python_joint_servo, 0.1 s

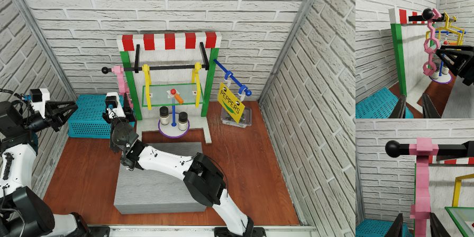R joints 62 126 106 47 54 -24, 391 150 390, 96 9 25, 9 -100 3, 35. L joints 30 77 63 8 80 6, 359 320 376, 64 -76 -2, -76 -64 0, 20. Camera -115 -57 903, 62 0 -78, 0 -100 1
right.servo_j([1.090, 2.204, 1.849, 0.819, 0.943, -0.415])
right.gripper.move(0.035)
left.servo_j([0.530, 1.352, 1.101, 0.147, 1.398, 0.103])
left.gripper.move(0.020)

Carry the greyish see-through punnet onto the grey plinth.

right.servo_j([1.111, 2.160, 1.795, 0.871, 0.971, -0.432])
right.gripper.move(0.036)
